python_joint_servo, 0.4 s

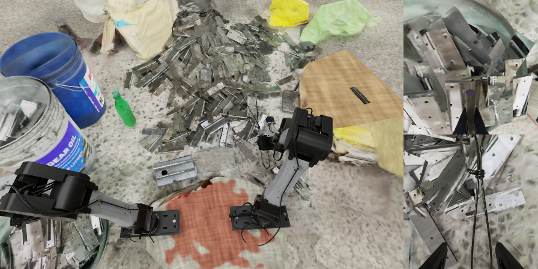R joints -26 113 40 9 -18 -24, 345 -309 85, 52 9 -85, 6 -100 -8, 58. L joints 84 107 81 -67 3 68, 43 529 223, 4 -5 -100, 28 -96 6, 9. Camera -119 21 959, 51 -3 -86, -6 -100 0
right.servo_j([-0.450, 1.967, 0.703, 0.150, -0.312, -0.416])
right.gripper.move(0.058)
left.servo_j([1.469, 1.862, 1.411, -1.168, 0.053, 1.181])
left.gripper.move(0.009)

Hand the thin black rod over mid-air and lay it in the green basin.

right.servo_j([-0.464, 2.030, 0.664, 0.270, -0.270, -0.437])
left.servo_j([1.500, 1.893, 1.440, -1.125, 0.049, 1.220])
left.gripper.move(0.000)
